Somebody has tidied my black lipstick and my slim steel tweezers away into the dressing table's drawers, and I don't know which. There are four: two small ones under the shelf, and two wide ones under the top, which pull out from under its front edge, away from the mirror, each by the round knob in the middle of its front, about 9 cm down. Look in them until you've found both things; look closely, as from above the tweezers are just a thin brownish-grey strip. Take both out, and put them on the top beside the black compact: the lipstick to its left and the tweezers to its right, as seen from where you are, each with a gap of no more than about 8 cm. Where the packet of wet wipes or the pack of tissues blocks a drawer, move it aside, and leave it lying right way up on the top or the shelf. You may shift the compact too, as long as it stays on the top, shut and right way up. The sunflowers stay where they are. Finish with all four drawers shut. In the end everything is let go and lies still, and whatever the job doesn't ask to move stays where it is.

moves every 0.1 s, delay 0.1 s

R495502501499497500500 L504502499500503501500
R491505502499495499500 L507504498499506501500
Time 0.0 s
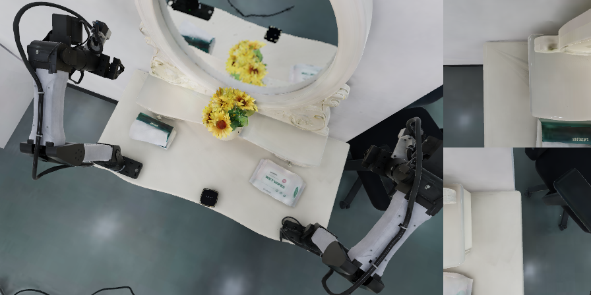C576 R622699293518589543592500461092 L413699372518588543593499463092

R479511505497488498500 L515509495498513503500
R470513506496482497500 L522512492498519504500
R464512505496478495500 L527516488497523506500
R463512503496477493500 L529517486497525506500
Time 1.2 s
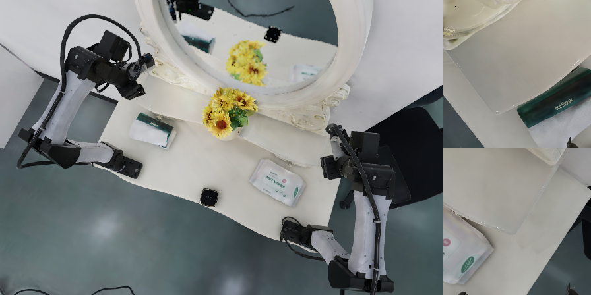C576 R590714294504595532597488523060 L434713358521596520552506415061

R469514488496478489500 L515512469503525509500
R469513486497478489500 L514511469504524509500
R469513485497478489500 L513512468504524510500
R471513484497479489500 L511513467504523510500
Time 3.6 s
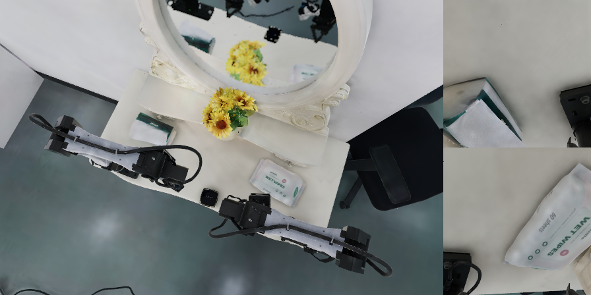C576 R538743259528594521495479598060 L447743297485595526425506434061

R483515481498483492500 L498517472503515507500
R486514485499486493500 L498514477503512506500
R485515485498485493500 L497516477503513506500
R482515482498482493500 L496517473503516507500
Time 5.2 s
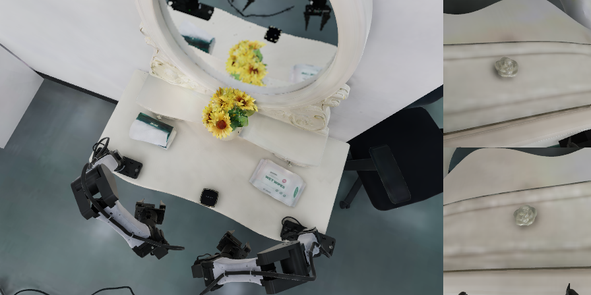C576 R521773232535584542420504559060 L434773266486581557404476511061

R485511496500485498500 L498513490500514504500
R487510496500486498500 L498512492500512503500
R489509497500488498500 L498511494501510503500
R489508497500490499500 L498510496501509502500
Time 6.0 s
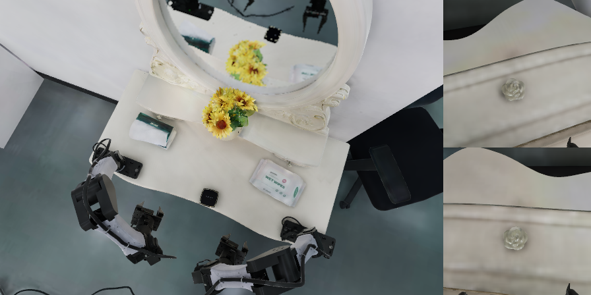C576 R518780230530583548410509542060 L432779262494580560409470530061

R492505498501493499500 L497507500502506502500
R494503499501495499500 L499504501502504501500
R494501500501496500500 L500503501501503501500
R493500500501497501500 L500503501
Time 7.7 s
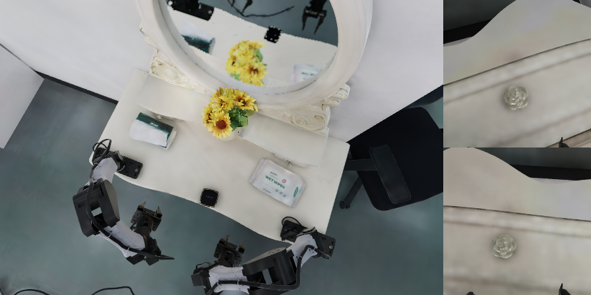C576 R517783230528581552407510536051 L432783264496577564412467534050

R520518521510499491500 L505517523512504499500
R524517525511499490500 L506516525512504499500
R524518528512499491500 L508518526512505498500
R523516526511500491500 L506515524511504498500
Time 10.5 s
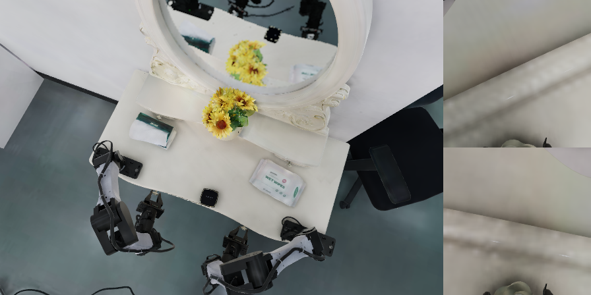C576 R525798236539563567409519536031 L430798275504557582415459533031

R478501449488503507490 L479501444485493504490
R478501448487504507490 L478501442484493505490
R477501445485505508490 L477501438483492505490
R476501443484505508490 L476501436482492505490
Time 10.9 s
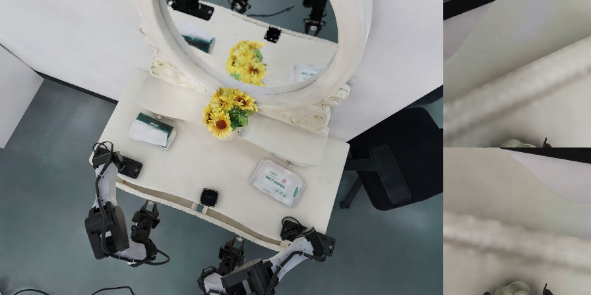C576 R521798227538568563408519534031 L426798265500562579415459533031

R476501443484506508490 L476501436482491505490
R475501442483506508490 L476501435481491505490
R475501440483507509490 L475501434481491506490
R475501441483507509490 L475501434481491506490
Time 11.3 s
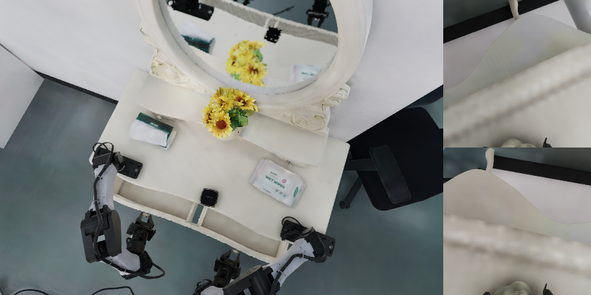C576 R516798213536575556408520533031 L421798251494569573415458533031

R476501444483507508490 L476501437482491505490
R478501448484507508490 L478500442483492505490
R480502454486507507490 L480500447484493505490
R482502460488507507490 L482500452485493504490
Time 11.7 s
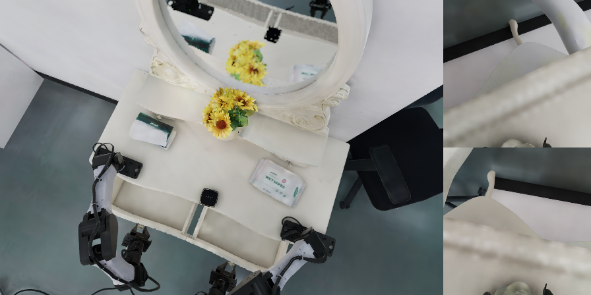C576 R512798202534580549407520532031 L417798241490573567415458533031

R485502466489507506490 L485500458486494504490
R486502469490507506490 L486500461488494503490
R487502471491507505490 L487500463489495503490
R487502471491507505490 L487500464489495503490
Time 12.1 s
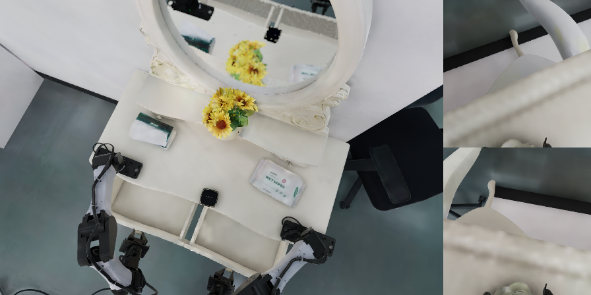C576 R510798198533582547407520532031 L415799236488575565415458533031

R487502472491507505490 L487500465489495503490
R487502472491507505490 L487500466489495503490
R488502475491507505490 L489500468489495503490
R489502476491507505490 L489500469489495502490
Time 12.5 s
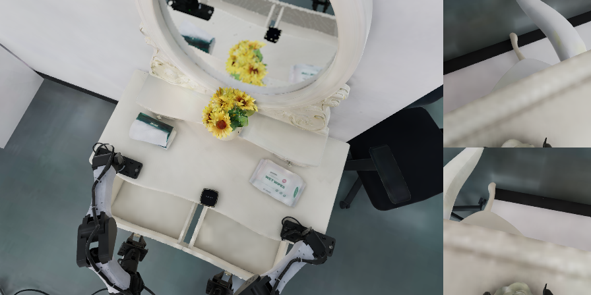C576 R509798195533582546407520532031 L414799233488576564415458533031

R489502477492506505490 L489501469490495502490
R490503478492506505490 L490501471490496502490
R490502480492507505490 L491501473490496502490
R491502481493506505528 L491501475490496502528
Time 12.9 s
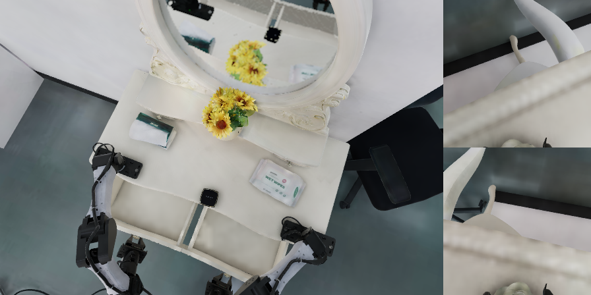C576 R508798193533583546407520532031 L413799232487576564415458533031

R491502481493506505528 L492500475490496502528
R495500485494506502517 L492498480493496502517
R504500491496505498500 L492496493498497502500
R504500493497504498500 L494497498
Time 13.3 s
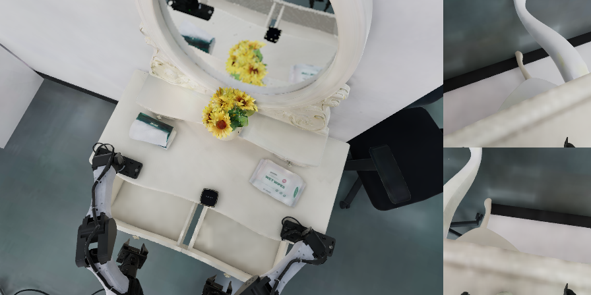C576 R504799189529587539407516534057 L412800225484582555414461533057

R504500497499502498500 L496498499
R503500499 L499498500
L500498500
L501498500
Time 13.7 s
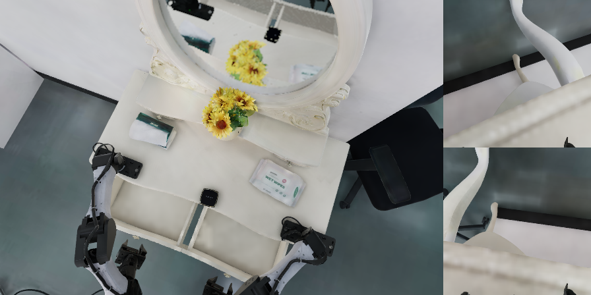C576 R505799188531587537408518536057 L411800225483582555414460533057

L501498500
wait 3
R503500507501499500500 L504499507501501499500
R505500514503499499500 L507499514503502499500
R511501528506499498500 L512500528506503497500
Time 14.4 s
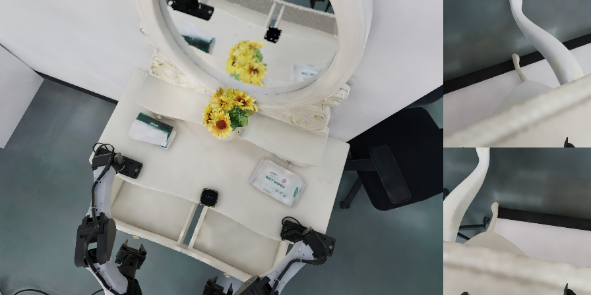C576 R506800188532587538409518536057 L411800226483581556414460532057

R515499539508498497500 L517499538507504496500
R513495542508497498500 L519497537506505496500
R507489544508497500500 L523493535505505496500
R507485549510496500500 L526492542507507495500
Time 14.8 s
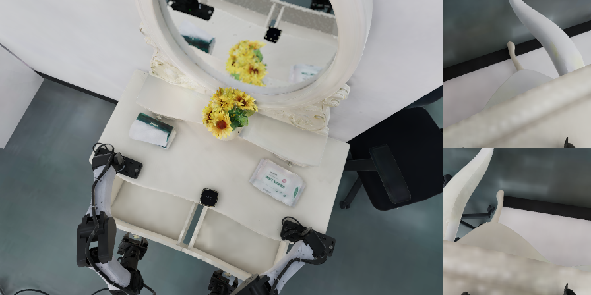C576 R513803196537583542410520538057 L412801235484578561414459530057

R511485557512495498500 L530493551510509495500
R507485548511494498500 L526493542510509495500
R508485549511493498500 L526493542510509495500
R508486550511493499500 L527494543509509495500
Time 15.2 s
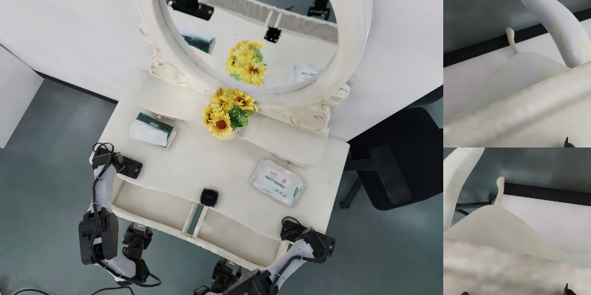C576 R517803208539578548410520539057 L417801246488573567414459530057

R511486556512493498500 L528494550510509495500
R507486547511494498500 L525494540509509496500
R508486549512493497500 L525494542510510495500
R509487550512492498500 L526494543510510495500
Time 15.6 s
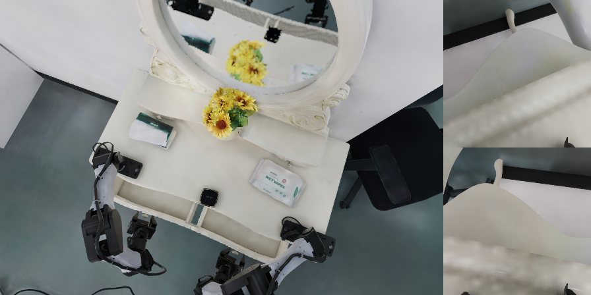C576 R520803218540574554410520539057 L421801257492569572414459530057

R512487555513492498500 L527494549511510495500
R514487560513493497500 L529494554511509495500
R514487561513493497500 L530494555511510495500
R509487549510493498500 L525492542509509496500
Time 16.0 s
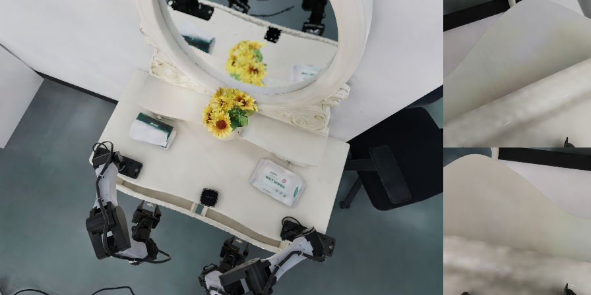C576 R525803229541569560410519540057 L426802268496565576413460529057

R507486542508493498500 L522492536507509497500
R505486538506493499500 L520492532505508498500
R504485536505494500500 L519492531504507499500
R505485535505494500500 L518492530504506499500
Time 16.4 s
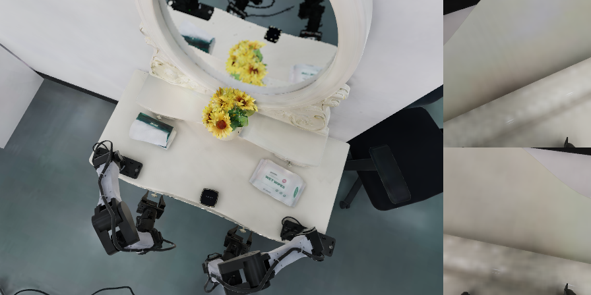C576 R528803240542566563410519540057 L430802278498562579413460529057

R504485532505494500500 L517492527504507499500
R503485530505494500500 L516491524503507499500
R502485527505494500500 L514491521503507499500
R502485525505494500500 L514491519504507499500
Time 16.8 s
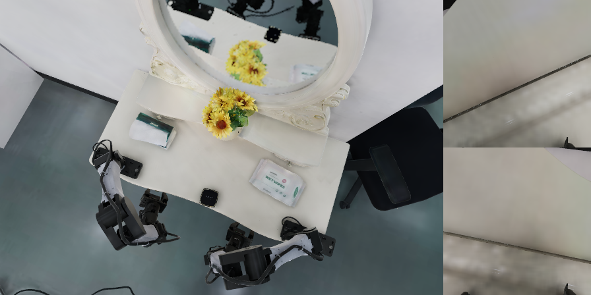C576 R530803245542566563410519539057 L432802283498562579413460530057

R501485521505494500500 L512492516504507498500
R501485520506494499500 L511492516504507498500
R500483517506495499500 L510490512504506498500
R498481515505495500500 L509487509504506498500
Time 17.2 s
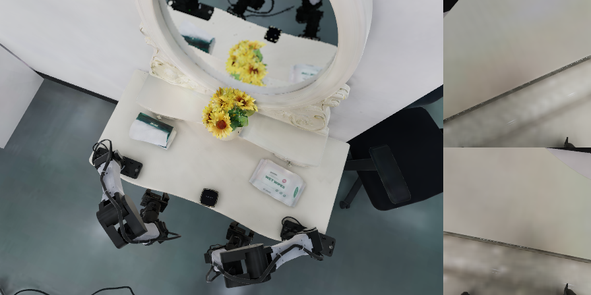C576 R530803245541567562410519539058 L433802283499563578413461530057

R491470503503495502500 L506477496501505498500
R485460492501496504500 L503466484498504498500
R476449479498497508500 L501456469494502498500
R467448469495499513500 L499455456488499497500
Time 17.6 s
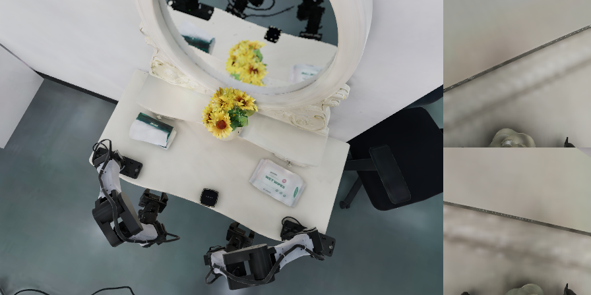C576 R529796244541565563410521537058 L433794281500561579414459532057

R465447466492501515500 L497454455486496497500
R469448467490503515500 L494454460485494498500
R478458476492503512500 L494464471488495498500
R484468483493503510500 L495474479491496499500
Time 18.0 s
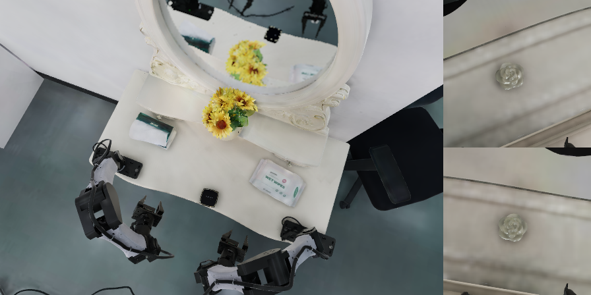C576 R519778233533574559407513535058 L433777266500571570413466535057

R491481491496502507500 L496486489495497499500
R495487495497501505500 L498493495497498500500
R497490497498500504500 L499496498497499499500
R496490498498500504500 L500496498
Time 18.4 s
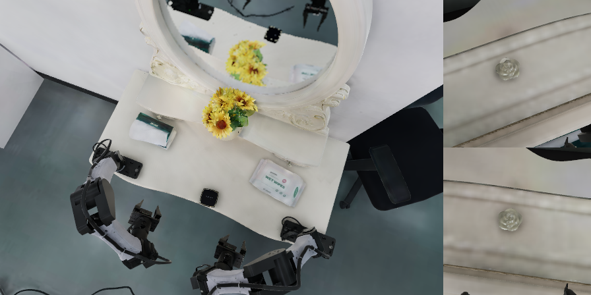C576 R518776231532576556408513536058 L432775264499573568412466534057

R496490499499500505500 L500496498
R496490499499500505500 L500496498
R497491499499500504500 L500497499
R499495500
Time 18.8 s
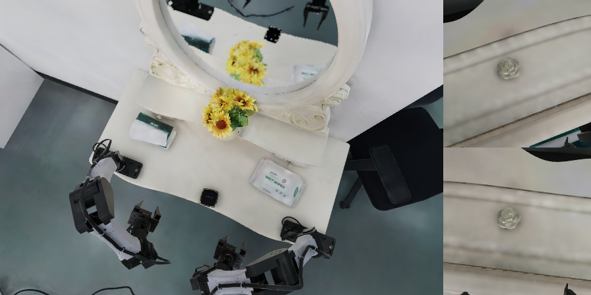C576 R517774230530578555407510536058 L432774263499574567412468534057

hold
L499501502
L499501502
L499501502
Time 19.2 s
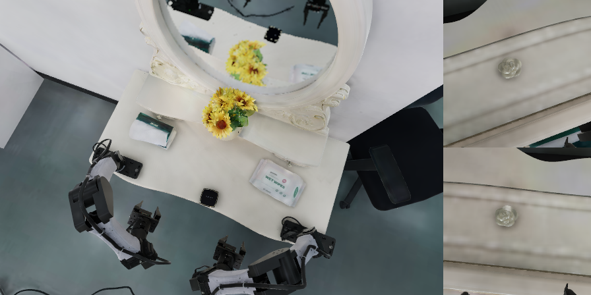C576 R516774230529578555407509536058 L432773263500575566412469535057

L499501502
hold
hold
hold
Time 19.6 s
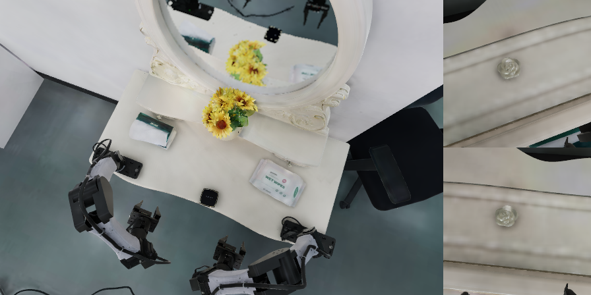C576 R516773230529578555407509536058 L432774263499575566412469535057

R502497506500503500500 L503496504500497501500
R503494510499506500500 L507493507499494501500
R507488520498512501500 L514485515497488501500
R510483529496518501500 L520478523496483501500
R509486524497515501500 L516481519497486501500
R511488523496516502507 L514482521496487501492
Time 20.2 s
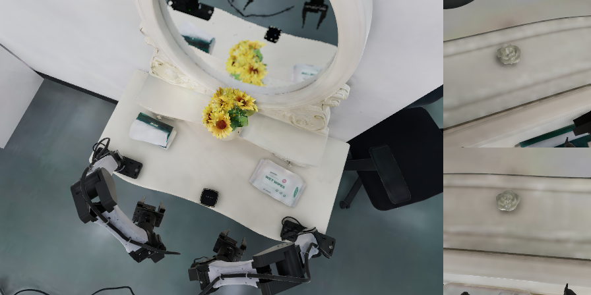C576 R518769237534580550412508547058 L437769268491578562407471523057

R515488524495517502507 L514482525495486502492
R515489522495516502500 L512482524495487502500
R516488523494517504500 L512481527493486501500
R519489522493517504500 L509481531492486501500
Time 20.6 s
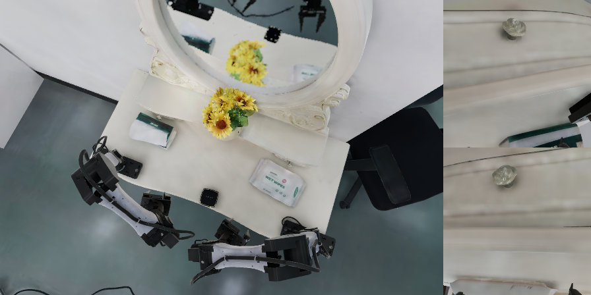C576 R521764244538583541420507560064 L442763275482582555404474509050

R518492519494515503500 L506484528493488501500
R519492519493515505500 L505484529492488500500
R523493519492516506500 L503484532491488500500
R520494516493514506500 L502486528493489500500
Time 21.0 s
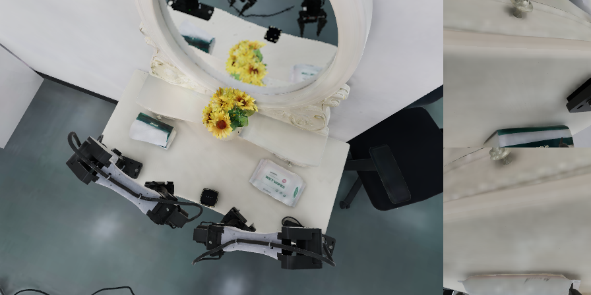C576 R528760253539588527434506575064 L445756286476588541403477492050

R519494515493513507500 L501486530492490499500
R522496515492513508500 L498487533491489498500
R520497513493512507500 L497489530492490499500
R521497512493512509500 L496488530491490497500
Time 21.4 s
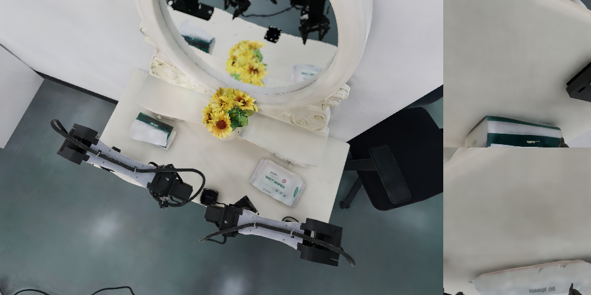C576 R534757258535592518446504584064 L445752295476592531404482480050

R523498511492512510500 L494489532490489497500
R521499510493511508500 L494491528491491497500
R521499509493510510500 L492491528491492496500
R523501509493511511500 L488493531490491495500
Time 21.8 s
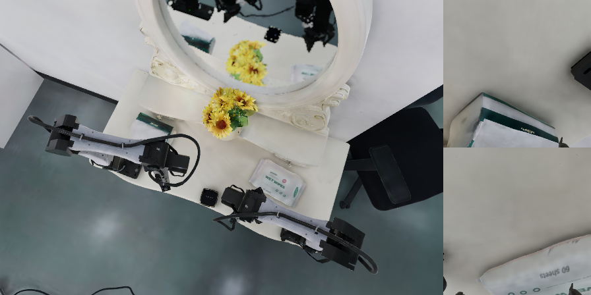C576 R543755263525596509460502592064 L443747306480596517407487465050

R521500507493510509500 L490494528491492496500
R520500506494509511500 L488494527492493495500
R522502505493510512500 L485496529491492494500
R520502504494509511500 L486496526492492494500
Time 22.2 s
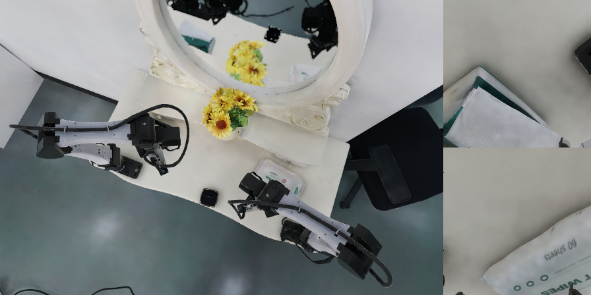C576 R550754267516599503473502596064 L439744316485599508412490453050

R518502503495508512500 L485496526492493493500
R520503503495509513500 L482499527492492493500
R519503502495508512500 L483500525493493494500
R517503502496508513500 L482500524494493493500
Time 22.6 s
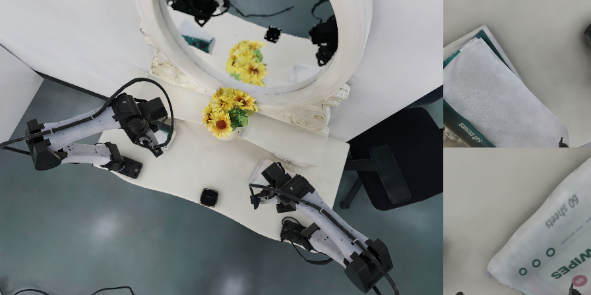C576 R560753269502600499489501599064 L432742328495600500422496438050

R517504501496509514500 L479502525494492492500
R516504500496508513500 L480502523495492493500
R515504500498508513500 L478503523496493493500
R515505500498509514500 L476505524497491493500
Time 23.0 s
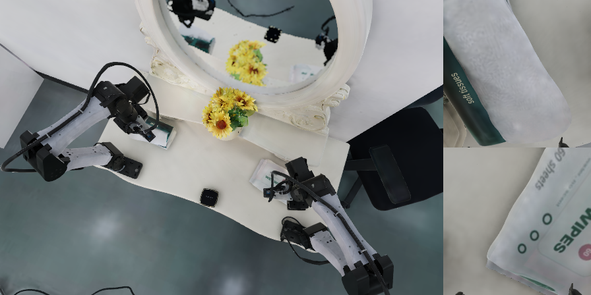C576 R567754270490600498503502600064 L424742336503600497433500426050

R514504500499509513500 L476506522497492493500
R514505500500509513500 L475508521498492494500
R513505499501509513500 L476509520499492495500
R512505499501509513500 L477510518499492496500
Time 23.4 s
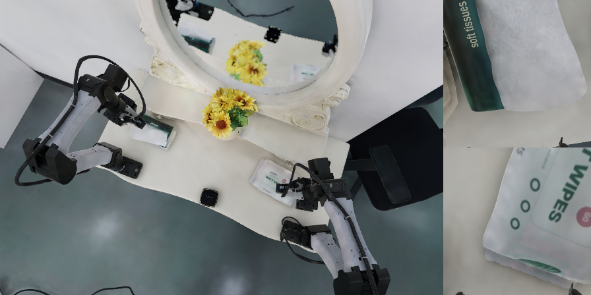C576 R575755270480598501519503598064 L414744345510600500447505416050

R511505499503510512500 L482509513498494497500
R511506499503511512500 L487509509497496497500
R510505499503510511500 L491508506497498498500
R507505499503509509500 L495507503497500498500
